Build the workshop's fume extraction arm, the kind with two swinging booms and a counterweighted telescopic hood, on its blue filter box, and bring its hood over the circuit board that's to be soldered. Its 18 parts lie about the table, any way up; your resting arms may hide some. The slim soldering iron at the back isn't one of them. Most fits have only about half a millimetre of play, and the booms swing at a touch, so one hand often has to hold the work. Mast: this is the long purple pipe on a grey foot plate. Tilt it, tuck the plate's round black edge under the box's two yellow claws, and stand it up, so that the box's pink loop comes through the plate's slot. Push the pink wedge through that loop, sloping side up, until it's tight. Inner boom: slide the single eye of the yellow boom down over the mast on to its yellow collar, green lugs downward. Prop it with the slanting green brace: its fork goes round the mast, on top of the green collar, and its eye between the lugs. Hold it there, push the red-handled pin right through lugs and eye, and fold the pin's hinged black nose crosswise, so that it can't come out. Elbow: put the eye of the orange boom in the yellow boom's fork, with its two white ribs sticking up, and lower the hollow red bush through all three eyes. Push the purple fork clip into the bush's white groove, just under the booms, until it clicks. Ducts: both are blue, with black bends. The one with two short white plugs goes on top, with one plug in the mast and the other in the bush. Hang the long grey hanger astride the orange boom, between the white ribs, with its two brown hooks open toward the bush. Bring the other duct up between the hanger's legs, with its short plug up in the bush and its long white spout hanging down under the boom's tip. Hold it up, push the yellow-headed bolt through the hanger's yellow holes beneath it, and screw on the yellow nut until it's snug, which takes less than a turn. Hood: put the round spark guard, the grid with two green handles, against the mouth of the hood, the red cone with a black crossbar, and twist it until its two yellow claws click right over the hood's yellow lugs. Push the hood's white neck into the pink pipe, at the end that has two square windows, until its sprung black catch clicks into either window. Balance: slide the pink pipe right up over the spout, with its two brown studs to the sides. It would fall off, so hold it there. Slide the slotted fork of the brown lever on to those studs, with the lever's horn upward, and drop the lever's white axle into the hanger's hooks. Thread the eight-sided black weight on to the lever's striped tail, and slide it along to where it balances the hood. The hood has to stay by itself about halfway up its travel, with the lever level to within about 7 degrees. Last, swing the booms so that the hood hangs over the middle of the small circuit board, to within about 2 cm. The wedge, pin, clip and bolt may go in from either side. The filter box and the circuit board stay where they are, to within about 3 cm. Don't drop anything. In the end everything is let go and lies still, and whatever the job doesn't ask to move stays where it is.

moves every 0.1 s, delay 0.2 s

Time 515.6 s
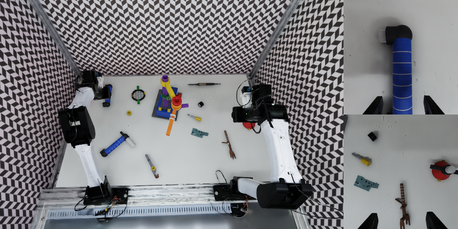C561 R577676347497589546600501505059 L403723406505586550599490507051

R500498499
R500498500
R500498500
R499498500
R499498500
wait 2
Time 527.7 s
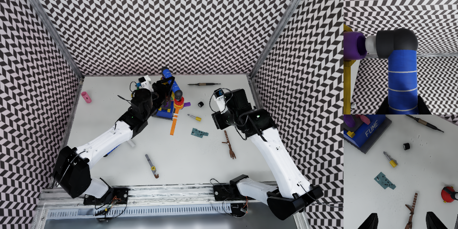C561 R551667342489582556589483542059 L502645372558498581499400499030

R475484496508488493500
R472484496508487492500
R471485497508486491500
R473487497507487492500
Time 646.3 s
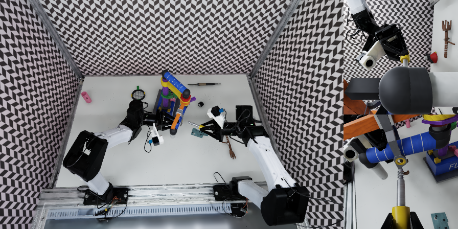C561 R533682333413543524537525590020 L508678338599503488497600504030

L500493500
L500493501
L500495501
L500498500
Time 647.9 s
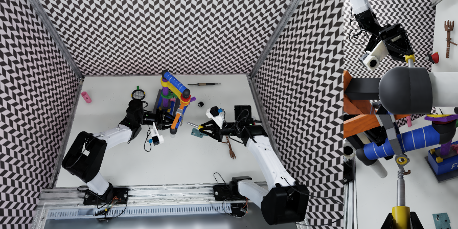C561 R532683333413544522536526590020 L508676338599502488498600503030

R493500506
R494500507
R497499506
R499498505
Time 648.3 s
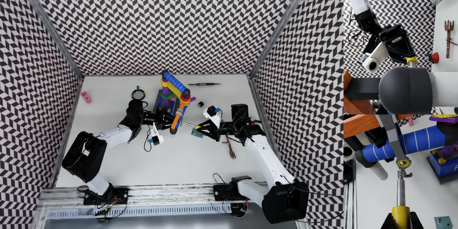C561 R530683333413544521535526590020 L508676338599502488498600503030

R500498504
R500498503
R500498503
R500498503
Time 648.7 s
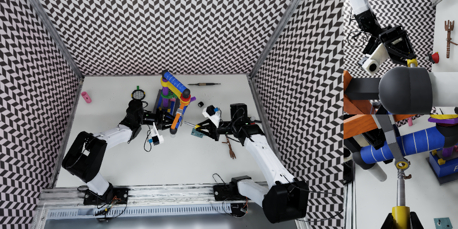C561 R529683334413544521535526590020 L508676338599502488498600503030

R500498502
R500499502
hold
hold
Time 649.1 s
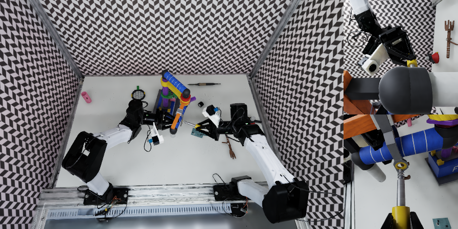C561 R529683334413544522536525590020 L508676338599502488498600503030

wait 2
R499499500
R498499501
R498499501500499499490
R498499502
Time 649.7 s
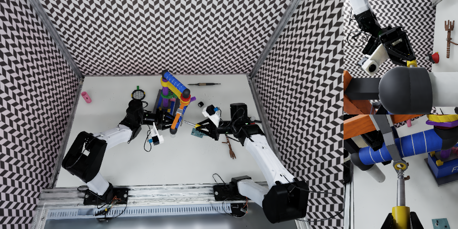C561 R529683335413544523536524590020 L508676338599502488498600503030

R499498502
R499498501
R499497500
R500497500
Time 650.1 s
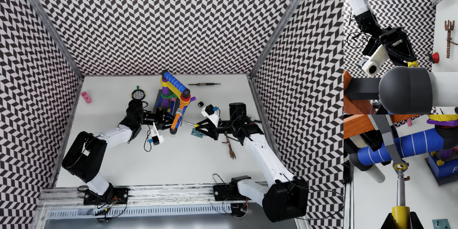C561 R528683335413545522536524590020 L508676338599502488498600503030

R498498501
R496499502
R494501502
R494500503
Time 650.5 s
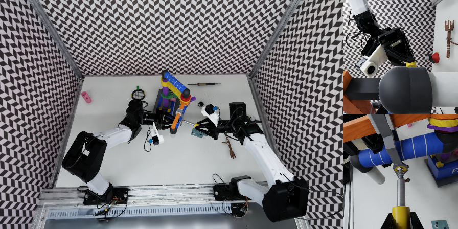C561 R528682335413545522535523591020 L508676338599502488498600503030

R496499504
R498498504
R499498504
R499498503
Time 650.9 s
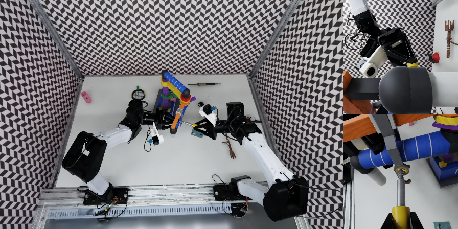C561 R526683335413546521535524591020 L508676338599502488498600503030

R499498503
R500499502
hold
hold
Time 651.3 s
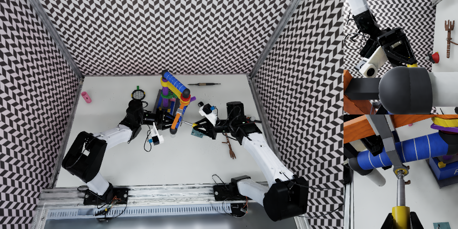C561 R526683336414545522535524590020 L508676338599502488498600503030

hold
hold
hold
R497500501
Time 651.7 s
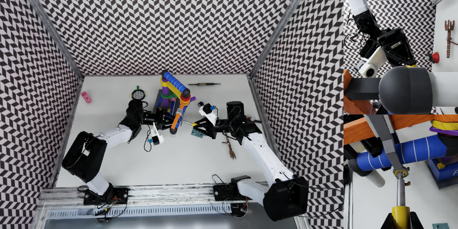C561 R526682336413545522535524591020 L508676338599502488498600503030

R493500503
R490500504
R489499505
R489498506
R490498506
R493498505
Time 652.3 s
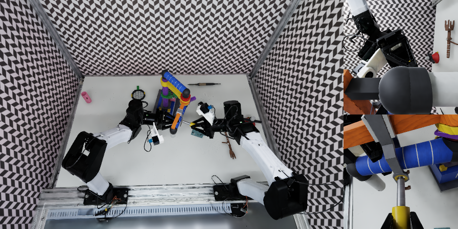C561 R523682336413545521535524591020 L508676338599502488498600503030

R493499504499501500490
R493499504
R493499504
R494499504
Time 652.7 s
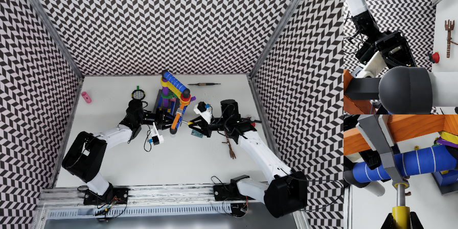C561 R520682338413545521535524590020 L508676338599502488498600503030

R494499504
R495499503
R497499503
R499499502
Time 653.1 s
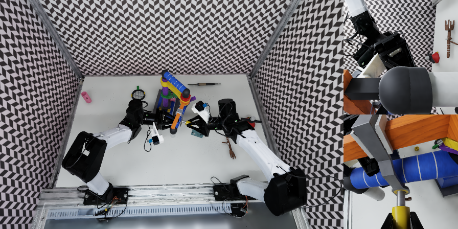C561 R518682338413545521535525590020 L508676338599502488498600503030

hold
hold
hold
R496500502
R493500503500500501490
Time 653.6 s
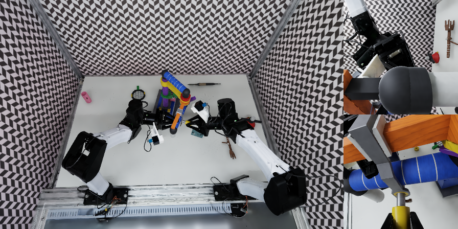C561 R518682339414545521535525590020 L508676338599502488498600503030

R492500503
R493500503499500501490
R493500503
R494500503
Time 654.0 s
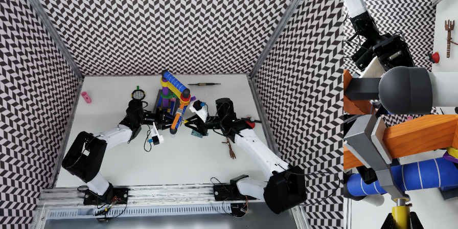C561 R516682339413545521535525590020 L508676338599502488498600503030

R495500503
R497500502
hold
hold
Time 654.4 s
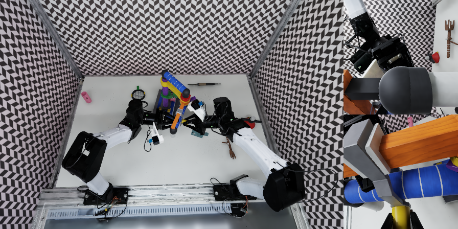C561 R514682340413545521535526590020 L508676338599502488498600503030

hold
L500500500500501500514
L500500500500501500514
L500500500500501500513
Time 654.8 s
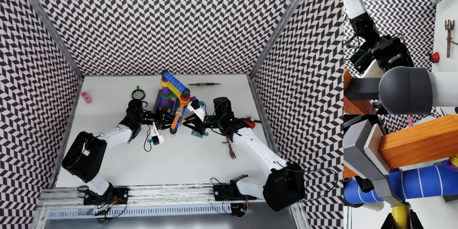C561 R514682340413545521535526590020 L508676338599502488498600503030

L500505500497500501500
L500505499497500501500
L499505500497500501500
L499505500497500501500
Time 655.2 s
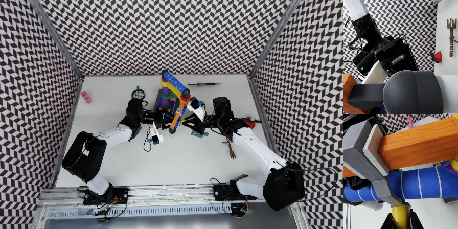C561 R514682341413545521535526590020 L508675338599501488499600506043

L500505499497500501500
L500505499497500501500
L500505500
L500505500
L499505500
L500505499
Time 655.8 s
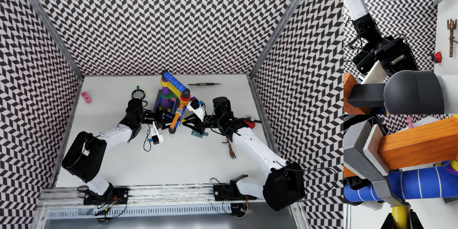C561 R514682341413545521535526590020 L508675338599501488499600505043

L500505500
L500505500
L500505500
L500505500
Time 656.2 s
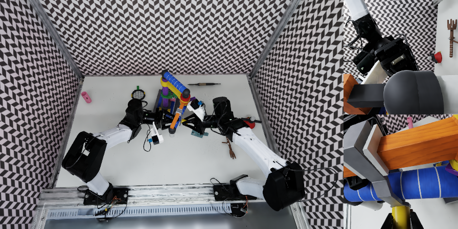C561 R514682340413545521535526590020 L508675338599501488500600505043

L500504500
L500504500
L500503500
L500503500
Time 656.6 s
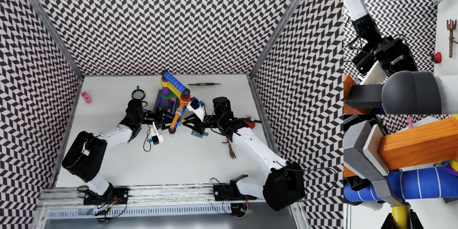C561 R514682340413545521535526590020 L508675338599501488499600505043

L500502500
hold
hold
hold
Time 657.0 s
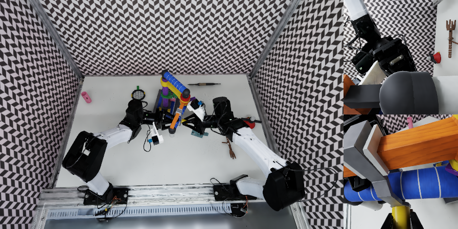C561 R514682340413545521535526590020 L508676338599501488499600504043

hold
hold
hold
L492500502
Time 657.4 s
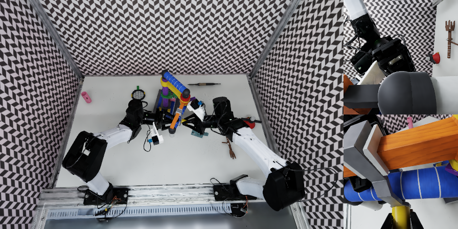C561 R514682340413545521535526590020 L508676338599502488499600503043

L485500504
L476500505500500501500
L469498507
L475496506493499502500
L484495503486499503500
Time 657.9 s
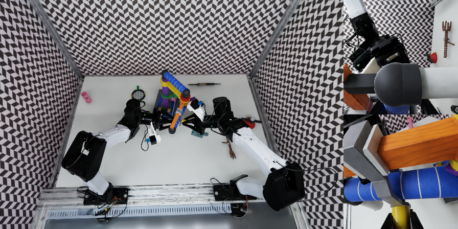C561 R514682340413545521535526590020 L504678339599503488497600501043

L493495502480499504500
L495495504476499505500
L495494507475498505500
L494492509475497505500
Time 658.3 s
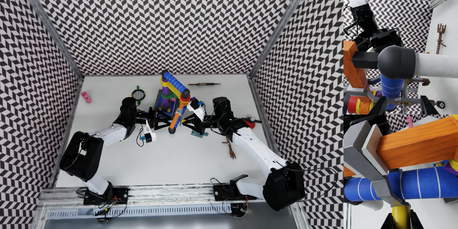C561 R514682340413545521535526590020 L500680340599505489494599485043

L495491510475497504500
L495491511474496504500
L495492512474496505500
L495493513474495505500
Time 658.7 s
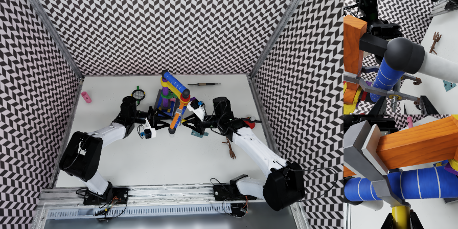C561 R514682340413545521535526590020 L499682341599507490490591459043

L495494513474495505500
L495496512473495505500
L495496513473494505500
L496496514473494505500
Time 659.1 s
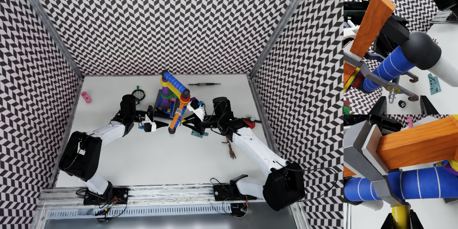C561 R514682340413545521535526590020 L497683343599509491487575435043

L495496515473494506500
L495497515473494506500
L495498515473493506500
L494501513472493506500
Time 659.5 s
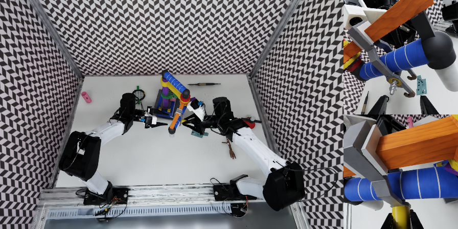C561 R514682340413545521535526590020 L496683345599511492487554417043

L495501513472493505500
L494499513473493505500
L494498514474493505500
L494497513474493505500
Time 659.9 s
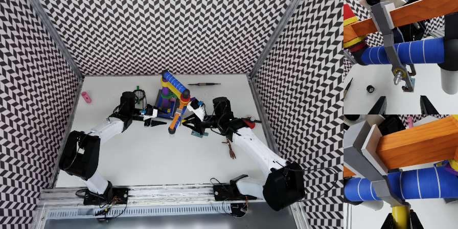C561 R514682340413545521535526590020 L495685346599514493490527404043

L494497513474492505500
L494498512474492505500
L494498512474492505500
L493497513474492505500
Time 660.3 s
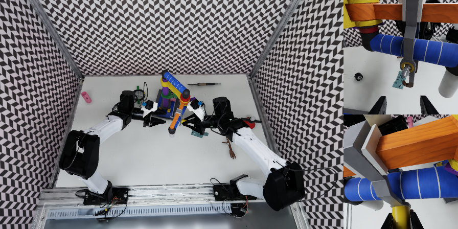C561 R514682340413545521535526590020 L494686347598517495495499400043

L493497513474492505500
L493498512474492505500
L493498511474492504500
L493498511474492504500
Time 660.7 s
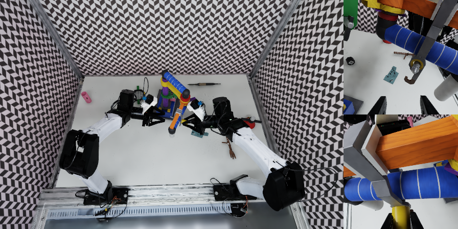C561 R514682340413545521535526590020 L492687349598520496502471404043

L493497511474492504500
L493496511475492505500
L492496510475492505500
L492496510475491505500
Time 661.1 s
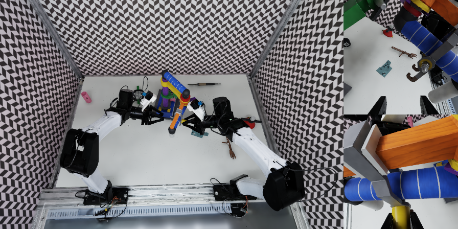C561 R514682340413545521535526590020 L491688350597522496510445417043

L493496509482493503500
L496496508490495502500
L497494508497497501500
L498493509
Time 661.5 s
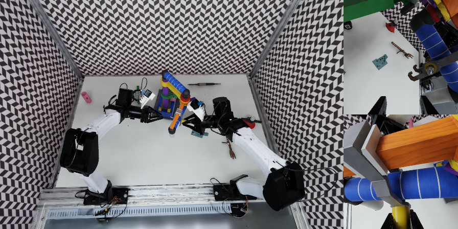C561 R514682340413545521535526590020 L489688350597525497517427434043

L498492509503499499500
L498492509504499499500
L498493507504499499500
L499496504503500499500
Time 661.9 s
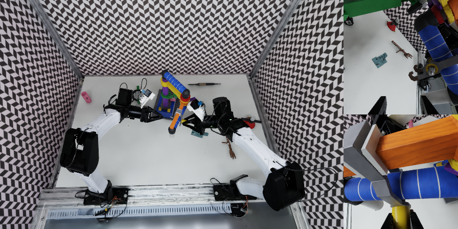C561 R514682340413545521535526590020 L489688351597526497519425437043

L500497502
L501498502
L500499501
hold
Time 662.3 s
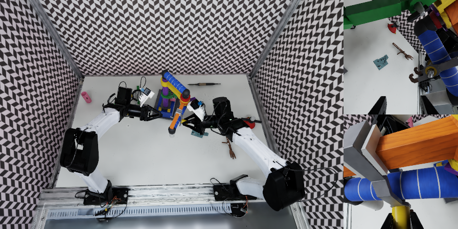C561 R514682340413545521535526590020 L488687352597526498519426436043

L498500501493498501500
L497501501485496502500
L495501502478494504500
L494503501472492505500
L493505500469491506500
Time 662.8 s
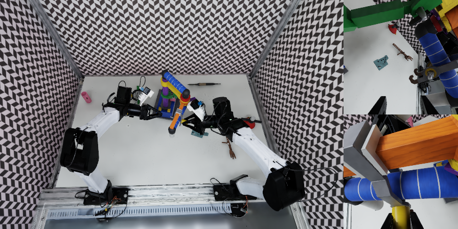C561 R514682340413545521535526590020 L488686353597526499520423439043

L493507498468491506500
L493507498467491506500
L493507498467490506500
L492506498467490507500
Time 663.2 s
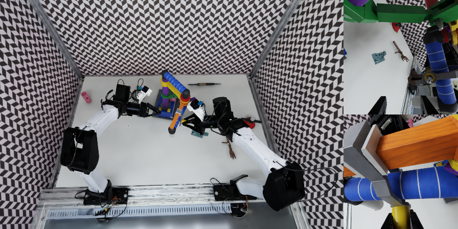C561 R514682340413545521535526590020 L486686354596528500526412461043

L492506498467490507500
L492505498467490507500
L492506497467489507500
L492506496466489507500
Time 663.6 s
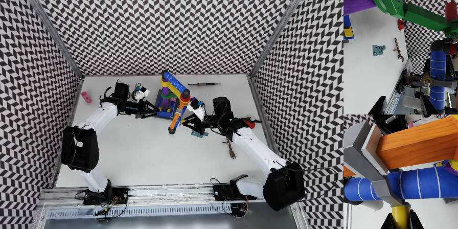C561 R514682340413545521535526590020 L484686355595532500532406489043

L492506496466489507500
L491506496467489507500
L491506496467489507500
L491506495467488507500
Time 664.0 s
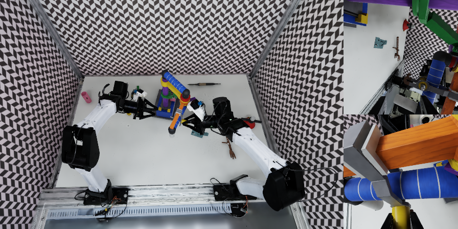C561 R514682340413545521535526590020 L482686356593536500535408517043

L491505495466488507500
L490505495466488507500
L490505496466488508500
L490505495466488508500
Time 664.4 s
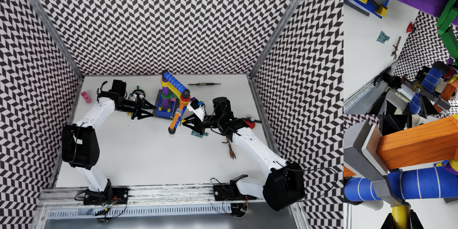C561 R514682340413545521535526590020 L480686356592539500535417544043

L490505493466487508500
L489505493466487508500
L489506493466487509500
L489506495466487509500
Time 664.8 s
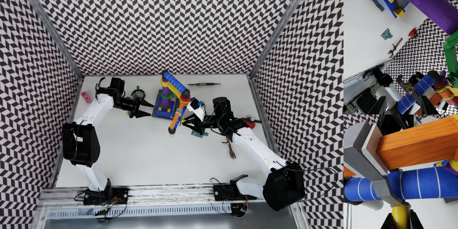C561 R514682340413545521535526590020 L477686358590543499532433567043

L488506494466486509500
L487505493466486510500
L487505493466485510500
L487505494466485511500
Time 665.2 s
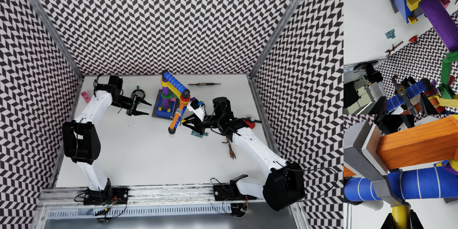C561 R514682340413545521535526590020 L474686359588548499526454585043

L486507494466485511500
L484508495466484512500
L483508496467483512500
L481509498468483513500
